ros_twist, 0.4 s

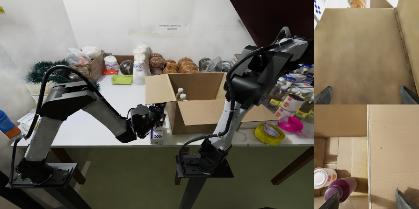R 259 -576 251, 60 3 -80, 2 -100 -2, 73. L 250 -175 136, 78 -63 -1, 0 -1 100, 92. Camera -271 -99 557, 79 -6 -60, -6 -100 1

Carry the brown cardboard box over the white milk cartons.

right_twist: {linear: {x: 0.007, y: -0.002, z: -0.039}, angular: {x: 0.02, y: 0.05, z: 0.00}}
right_gripper: {position: 0.072}
left_twist: {linear: {x: 0.018, y: -0.007, z: 0.018}, angular: {x: 0.00, y: 0.00, z: -0.04}}
left_gripper: {position: 0.092}
